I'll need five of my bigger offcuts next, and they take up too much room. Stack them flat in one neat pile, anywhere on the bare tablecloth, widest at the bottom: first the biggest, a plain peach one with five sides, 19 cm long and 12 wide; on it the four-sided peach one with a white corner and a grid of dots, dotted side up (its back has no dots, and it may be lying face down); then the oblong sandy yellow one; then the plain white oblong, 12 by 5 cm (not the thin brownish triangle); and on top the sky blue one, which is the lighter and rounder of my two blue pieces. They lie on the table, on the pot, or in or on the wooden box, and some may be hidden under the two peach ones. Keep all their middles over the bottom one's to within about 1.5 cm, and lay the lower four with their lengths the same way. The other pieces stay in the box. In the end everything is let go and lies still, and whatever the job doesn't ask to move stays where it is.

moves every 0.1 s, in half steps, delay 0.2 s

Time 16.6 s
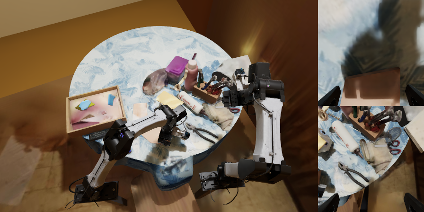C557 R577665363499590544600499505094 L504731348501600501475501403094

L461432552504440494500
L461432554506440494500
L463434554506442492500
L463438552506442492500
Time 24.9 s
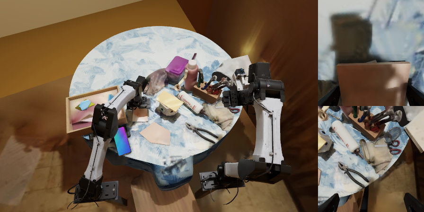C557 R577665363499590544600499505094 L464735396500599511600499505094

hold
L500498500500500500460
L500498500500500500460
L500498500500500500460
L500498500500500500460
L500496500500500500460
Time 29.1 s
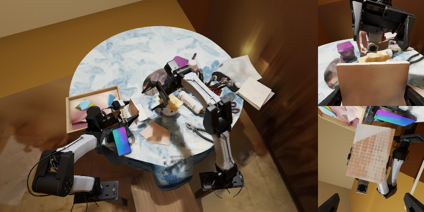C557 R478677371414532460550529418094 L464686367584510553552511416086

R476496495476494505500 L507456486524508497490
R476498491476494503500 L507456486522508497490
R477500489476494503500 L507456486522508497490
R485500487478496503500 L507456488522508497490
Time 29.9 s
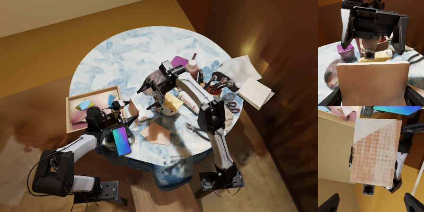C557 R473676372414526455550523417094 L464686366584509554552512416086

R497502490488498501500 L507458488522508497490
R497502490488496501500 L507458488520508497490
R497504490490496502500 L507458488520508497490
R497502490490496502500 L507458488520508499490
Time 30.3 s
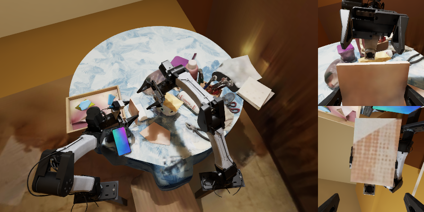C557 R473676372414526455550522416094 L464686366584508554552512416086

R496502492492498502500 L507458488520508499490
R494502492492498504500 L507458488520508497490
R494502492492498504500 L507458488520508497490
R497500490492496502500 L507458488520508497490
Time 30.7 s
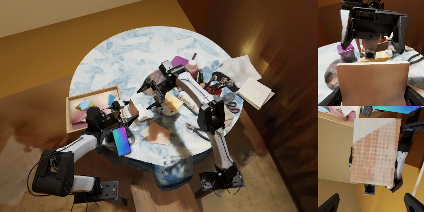C557 R473677372414526455550521416094 L464686366584509554552512416086

R497494490492496504500 L507458488520508499490
R497492490492496504500 L507458488520508499490
R497498490492496504500 L507458488520508497490
R497500490492496502500 L507458488520508497490
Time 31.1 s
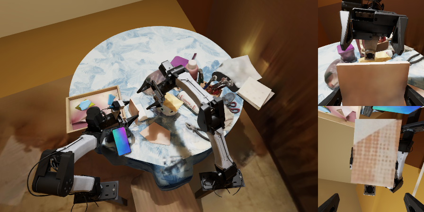C557 R473677373414525455550521416094 L464686366584509554552512416086

R497500490492496502500 L507456488520508497490
R496500492494496504500 L507458488520508497490
R494502492494496504500 L507458488520508497490
R494504492494498504500 L507458488520508497490
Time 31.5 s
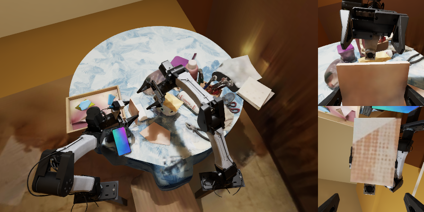C557 R473676372414525455550521416094 L464686366584509554552512416086

R496504492492498502500 L507458488520508497490
R496502492492498502500 L507458488520508497490
R497494490494496504500 L507460488520508499490
R497494490494496504500 L504466490516506499490
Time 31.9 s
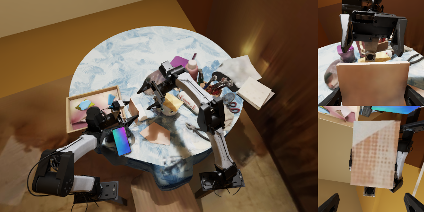C557 R473678372414525455550520416094 L464685366585507553551514415086

R497494490494496502500 L502474494512504499490
R496494492494496504500 L502482498508502500490
R496496492494496504500 L500486500506500500490
R496502492492498502500 L500488502506500500490
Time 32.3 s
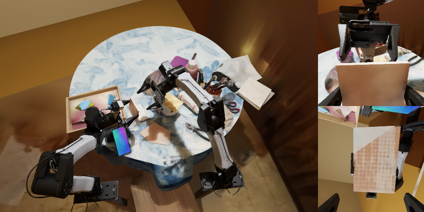C557 R473677372414525455550521416094 L465682365586504551549517415086

R496502492492498502500 L500488502506500500490
R496504492492498502500 L500488502506500500490
R496502492492498502500 L500488502506500500490
R497502490492496502500 L500488502506500500490
R497500490492496502500 L500488502506500500490
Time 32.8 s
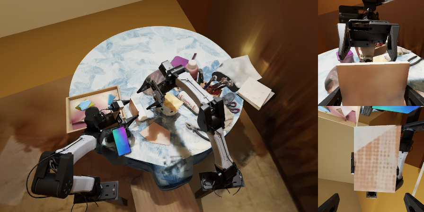C557 R473677372414525455550521416094 L465682365586504551549517415086

R497500490492496502500 L500488502
R496500492492498502500 L500490502
R496502492492498502500 L500490502
R496504492492498502500 L500490502
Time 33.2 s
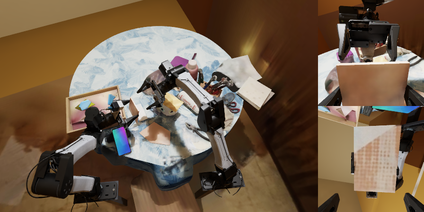C557 R473676372414525455550521416094 L465682365586504551549518415086

R491498484490496502500 L500492502
R485494479490496502500 L500492502
R483490475490496502500 L500492502
R485490477492496502500 L500492502
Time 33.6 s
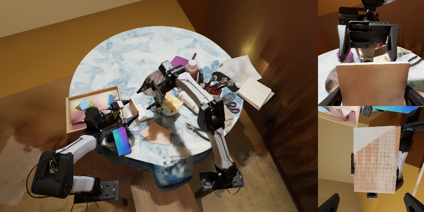C557 R472677372414525455550520416094 L465682365586504551549518415086

R489482479494498504500 L500492502
R491474480496498504500 L500492502
R489470477496498504500 L500492502
R487462473496496506500 L500494502
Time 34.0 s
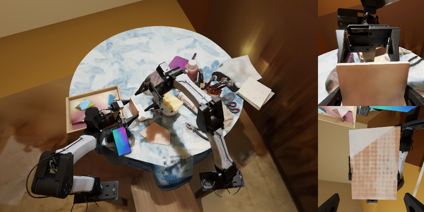C557 R470679371415525454551517416094 L465681365586504551549518415086

R491464476498496506500 L500494502
R497468478498498506500
R501472482
R503472484
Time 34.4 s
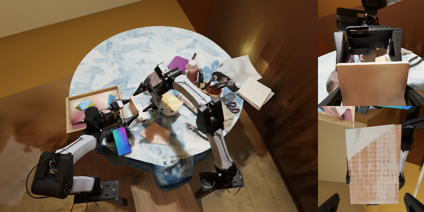C557 R468678369415525453551516416094 L465681365586503551549519415086

R501470486500498506500
R503472484498496504500
R503472484498496504500
R503470484
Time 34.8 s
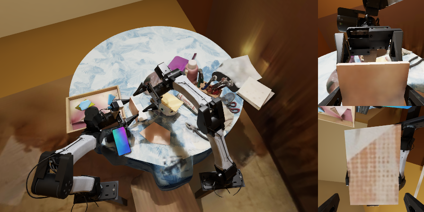C557 R468678369415524453551516415094 L465680365586503551549519415086

R501474486500496506500
R501478486500496506500
R501478486500496506500
R501478486500496506500
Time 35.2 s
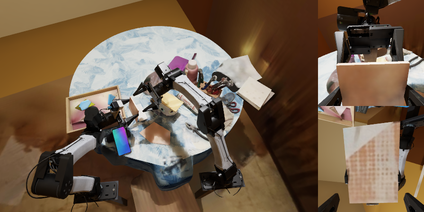C557 R468677369415524453551516415094 L465680365586503551549519415086

R501478486500496506500
R501478486500496506500
R501478486500496506500
R501480486
R501482488
R500484492
R502484494
R502484494
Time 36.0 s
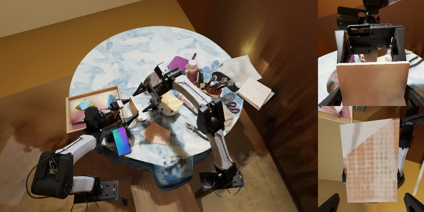C557 R468676368415523452552516416094 L465680365586503551549519415086

R502486496
R502486496
R502486496
R502484496
R502484496
R502486496
R496486494
R490488492
R486490491504500502500
R483496489
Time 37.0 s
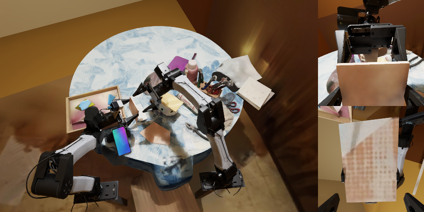C557 R468676368415522452552516416094 L465680365586503551549519415086

R488498493
R488502497502502498500
R488502499504502498500
R490502500
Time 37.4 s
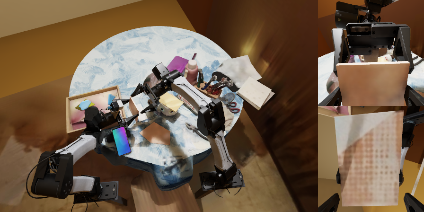C557 R466675366416522451553518417094 L465680365586503551549519415086

R494504500
R498504502
R500504502
R500504502
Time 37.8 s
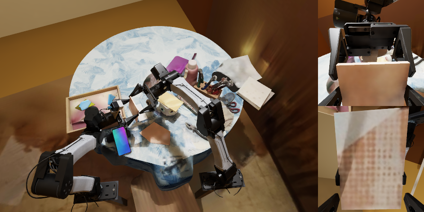C557 R464675365416521451553519417094 L465680365586503551549519415086

R500504502
R500504502
R502504502
hold
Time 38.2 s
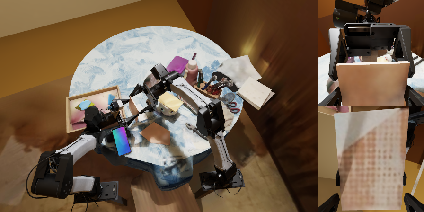C557 R464675365416521451553519417094 L465680365586503551549519415086

hold
hold
hold
hold
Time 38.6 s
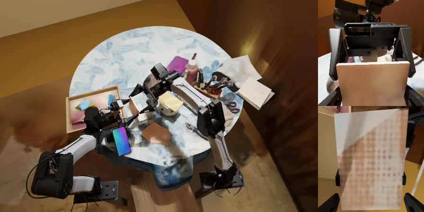C557 R464675365416522451553519417094 L465680365586503551549519415086

hold
hold
hold
hold
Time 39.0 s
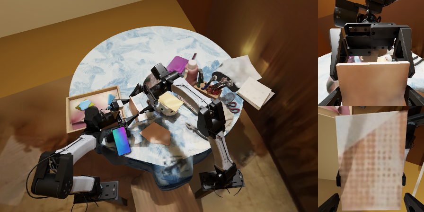C557 R465675366415523452552519417094 L465680365586503551549519415086

R500498500500498502460
R498496500498496504460
R498496500498496504460
R498496498498496504460
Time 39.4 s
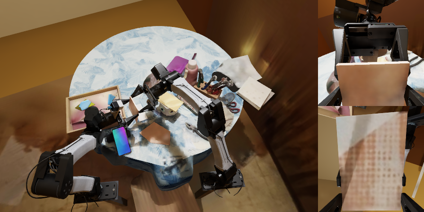C557 R465675366415524452552519417084 L465680365586503551549519415086

R498498498498496504460
R498500500496496504490 L500504500
R498500500496496504490 L500504500498500500514
R498500500496496504490 L500504500498500500510
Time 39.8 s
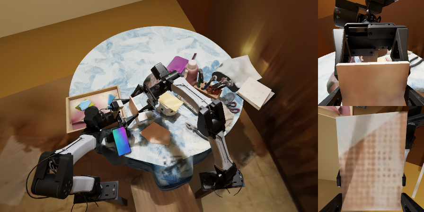C557 R465675366415524452552519417084 L465680365586503551549520415086

R498500500496496504490 L500504500500500500509
R498500500498496504490 L500504500
R498500502498498506490 L500504500
R498504502 L500506500
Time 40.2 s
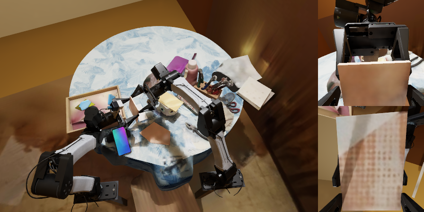C557 R465674365416524452553519417084 L465680365586502551549520415094

R498506502 L500508500
R498504500496498504490 L500508498
R498504500496498504490 L481506487
R498504500494498504490 L463502476
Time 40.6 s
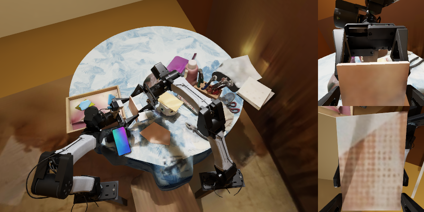C557 R465674366415524452552520417084 L465679365586502551549521415094

R508506504494498502490 L446502461
R516508509494498502490 L442508449492502502500
R522516505506492504490 L446532467478498507500
R522524499518486509490 L449550487463494512500
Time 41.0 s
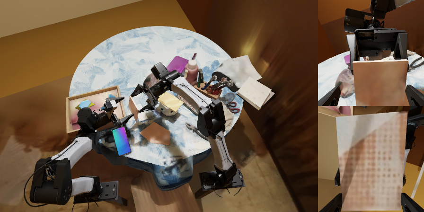C557 R465674365416524452553520417084 L456675363584499554553525419094

R526536495528482509490 L448568507451488518500
R531542490534478510490 L443570519447484519500
R531546488540478508490 L439572517447482519500
R533548488546478506490 L437580515443480521500
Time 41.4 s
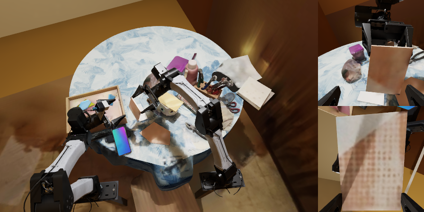C557 R467676364419527448558532425084 L446677364579512560558519420094

R535552488548480504490 L437592515441478521479
R535552490548480504490 L437598513439476521479
R537552490548480502490 L439602509441476521489
R537534488554480505490 L442602505441474521500
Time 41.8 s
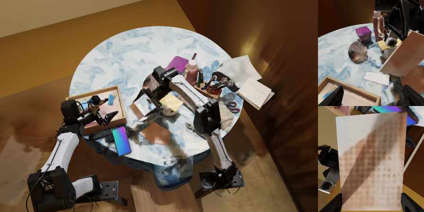C557 R470684362423535446564549441084 L436683369569532565566510425074

R537522488558480507490 L452602502445476521500
R537516488560480509490 L462602498447476521500
R532518492562480509490 L476580491459484514500
R530524493562480507490 L489556489472490509500
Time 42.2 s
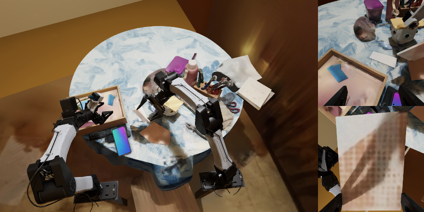C557 R474690359428545447568559457084 L428693372557551564574502432074

R528530495562482503490 L499534488482496503500
R528532495562482503490 L502524490488498501500
R526532495562482501490 L506520490488500499500
R522532495562480501490 L508518490488502497500
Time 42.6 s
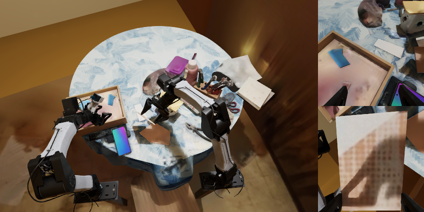C557 R480695356432557454571567478084 L425699372550560562578500437074

R520532497564480499490 L508518490490502498500
R522534499564480499490 L510518491490502498500
R522534501564480497490 L510518491490502498500
R522534503562480495490 L508518490490502498500
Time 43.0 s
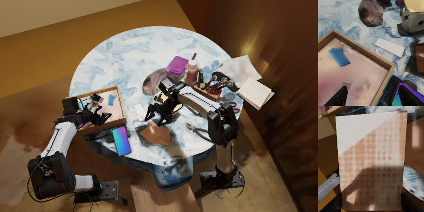C557 R484702352438570464573568505084 L424699372549561562578500438074

R522536507562480493490 L510516491490502498500
R522538507563480491490 L510516491490502498500
R524538507563480489490 L510516491490502498500
R522536509563480487490 L510516491490502498500
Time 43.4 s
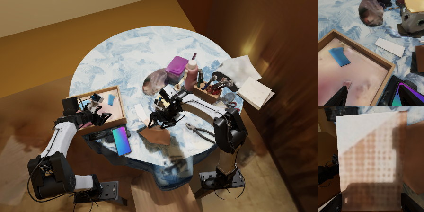C557 R488707349443578475574562526084 L424699372549561562578500438074

R521536511561480487490 L510516491490502498500
R521536513561480485490 L508516492492502498500
R521538515559478483490 L504514494492502498500
R521538517559478483490 L502510496
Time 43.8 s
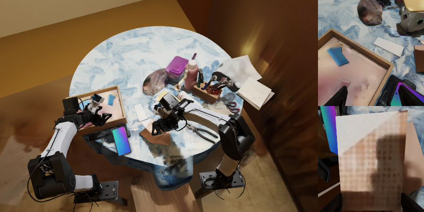C557 R492714346452587488574547548084 L425700371550562561578499437074

R519538519557476483490 L502506498
R519538519555476481490
R515534521553476483490
R511530523549478484490
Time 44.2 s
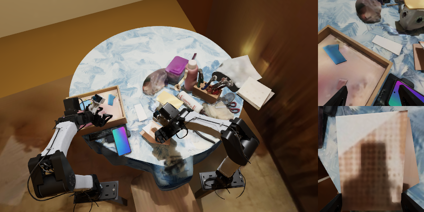C557 R497724343463593503569525568084 L425701370550563559578497437074

R509522524545482488490
R505514528534488492490
R501508528528492495490
R499508526522496497490
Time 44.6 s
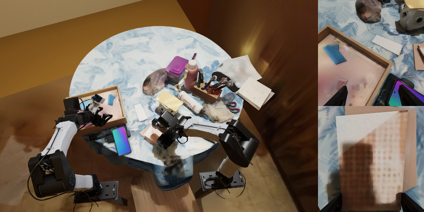C557 R499730342471595513562508578084 L425701370550563559578496437074

R499514520516498495490
R501518514514498493490
R501524514512498493490
R503524514510498493490
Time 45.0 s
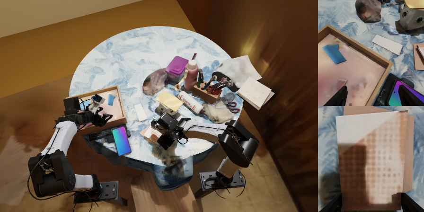C557 R499730343472594518559503581084 L425701370550563559578496437074

R503520512508500494490
R503516512508502496490
R503512512508502498490
R503512510506502498490
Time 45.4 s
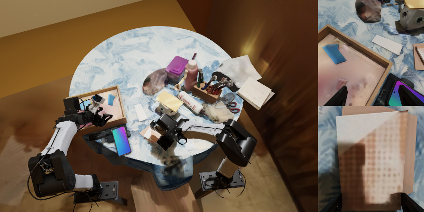C557 R499732344473595518558501582084 L425701370550563559578496437074

R503512510506502496490
R503512510506502496490
R503512510506502498490
R503512510506502498490
R503512510506502498490
R503512510506502496490
R503512510506502498490
R503510510506502498490
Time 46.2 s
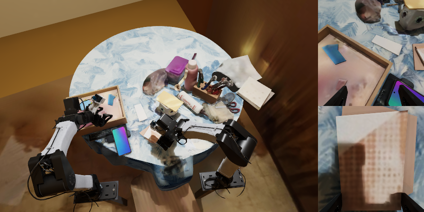C557 R499732344473594519558500582084 L425701370551563559578496437074

R502508508506502498490
R502506508504502498490
R502506508
R502506508
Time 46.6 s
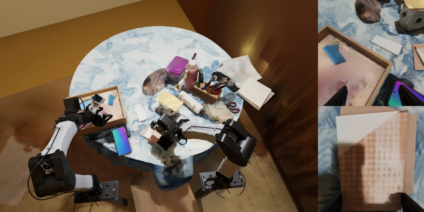C557 R499733344473594520558499582084 L425701370551563559578496437074

R502506508
R502506508
R502506508
R502506508
R502504506
R502504504
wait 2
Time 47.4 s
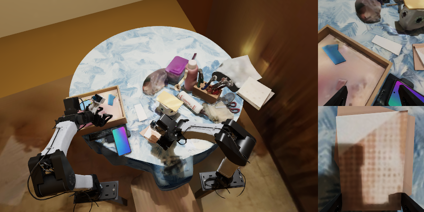C557 R499733345474594521558498581084 L425701370551563559578496437074

hold
hold
R500506502502502502490
R498510506504502504490
R498508506
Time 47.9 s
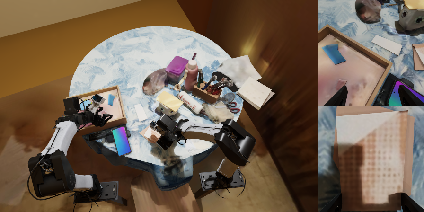C557 R499734345474594521558498581084 L425701370551563559578496437074

R498504504
R500502502500500502514
R500500502500500502511
R500500500500500502510
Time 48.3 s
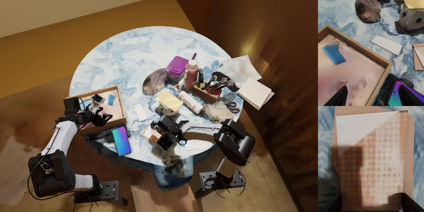C557 R499735345472593523558497581084 L425701370551563559578496437074

R502502496
R504504494
R506504494
R506494494
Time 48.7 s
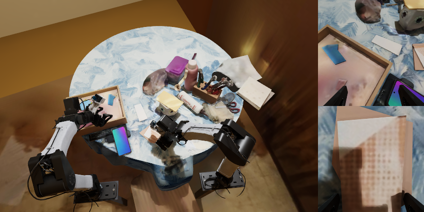C557 R498734346471593524558497581093 L425701370551563559578496437074

R506484494
R508462496496500496500
R508438500494500496500
R507414516496502496500
R511404527496502498500
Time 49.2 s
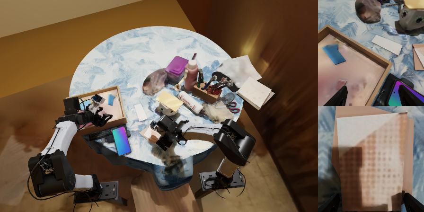C557 R499733346473594523558497581093 L425701370551563559578496437074

R522410533492502494500
R530422532489502489500
R532430532487500489500
R531440530485500489500
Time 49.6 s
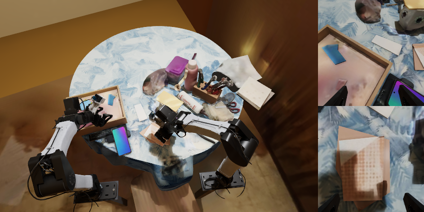C557 R498718354473593525560496580093 L425701370551563559578496437074

R534456532483498487500
R534462534483498485500
R534464538483498487500
R532464540483498487500
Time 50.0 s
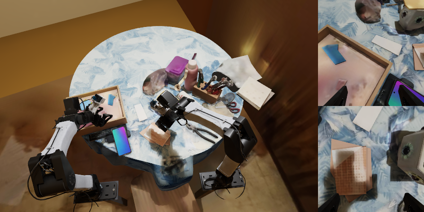C557 R501708364476594524561495579093 L425701370551563559578496437074

R534468542483498489500
R534474544483498489500
R536482544481498489500
R536488544480498491500
